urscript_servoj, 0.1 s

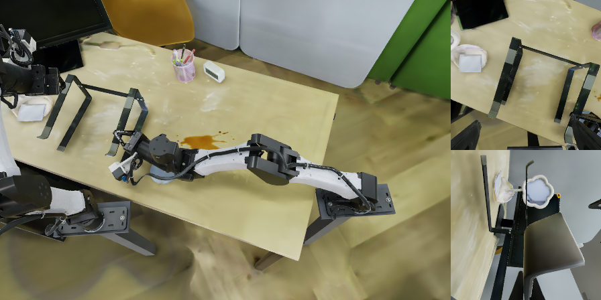R joints 77 160 126 36 20 -100, 224 305 129, 55 84 3, -16 6 99, 4. L joints 12 78 99 -84 7 11, 279 441 307, 48 -2 -88, -1 -100 1, 92. Camera -234 -3 955, 42 -1 -91, -6 -100 -2
servoj([1.3438, 2.7955, 2.1952, 0.6293, 0.3527, -1.7500]) # right
rq_move(243) # right
servoj([0.2121, 1.3581, 1.7232, -1.4616, 0.1252, 0.1966]) # left
rq_move(0) # left

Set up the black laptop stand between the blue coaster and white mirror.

servoj([1.3259, 2.8667, 2.2927, 0.6199, 0.3222, -1.7655]) # right
rq_move(255) # right
